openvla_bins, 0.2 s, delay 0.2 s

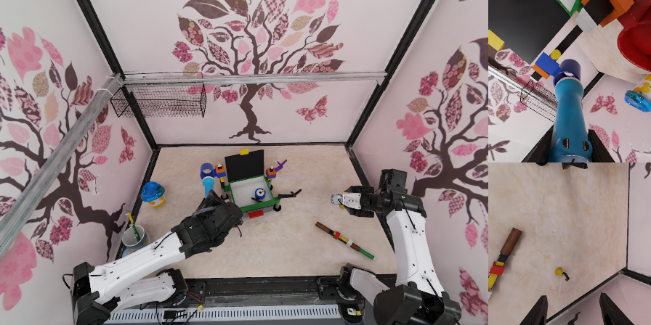R 387 138 771, -19 10 98, 8 -99 12, 54. L -121 121 723, -21 -47 86, -63 74 25, 32. Camera 888, -1 -64 -77

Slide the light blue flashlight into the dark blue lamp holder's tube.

128 128 128 128 128 128 148 129 127 132 128 129 129 0
